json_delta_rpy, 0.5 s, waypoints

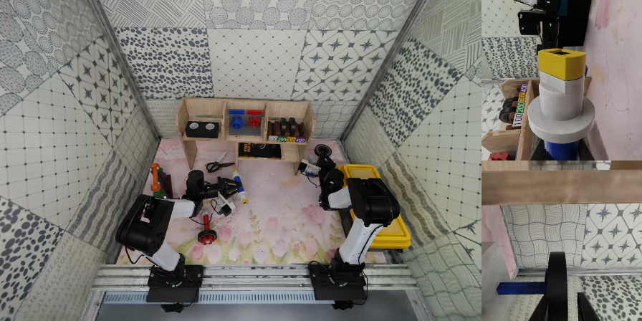R 474 -327 169, 99 -11 3, -2 1 100, 25. L 305 70 167, 25 -96 -12, -5 11 -99, 24. Camera -122 72 881, 62 -1 -78, 0 -100 1

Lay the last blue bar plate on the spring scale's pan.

{"right": {"position": {"x": -0.5, "y": 1.4, "z": -21.0}, "rotation": {"roll": 0.2, "pitch": 3.3, "yaw": 0.3}, "grip": 0.70}, "left": {"position": {"x": 0.2, "y": -0.2, "z": -0.3}, "rotation": {"roll": -0.2, "pitch": -0.5, "yaw": -0.2}, "grip": 0.00}}
